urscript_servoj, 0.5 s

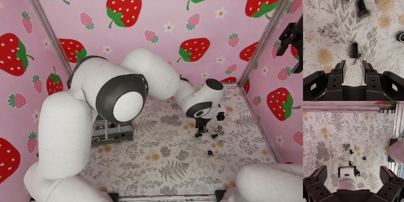R joints -4 -38 -6 -122 -4 84 35, 321 -385 519, 0 0 -100, -100 -1 0, 85. L joints -33 29 -23 -116 18 142 -27, 343 -187 81, 0 0 -100, -100 -8 0, 27. Camera -114 53 866, 64 0 -77, -2 -100 -2
servoj([-0.0692, -0.6696, -0.1077, -2.1313, -0.0699, 1.4637, 0.6103]) # right
rq_move(0) # right
servoj([-0.5690, 0.5091, -0.3964, -2.0241, 0.3059, 2.4785, -0.4628]) # left
rq_move(173) # left

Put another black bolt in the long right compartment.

servoj([-0.6147, 0.5645, -0.3763, -1.9463, 0.3100, 2.4525, -0.5334]) # left
